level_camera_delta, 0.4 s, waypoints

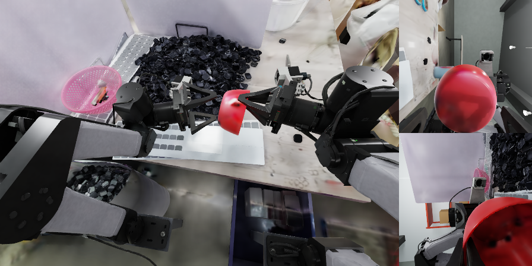R 73 319 235, -89 9 44, 8 100 -4, 5. L -1 373 254, 99 1 11, 1 -100 2, 92. Camera 553, -7 90 44, 100 8 0

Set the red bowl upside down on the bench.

R500501501499500500495 L500500499500500500501
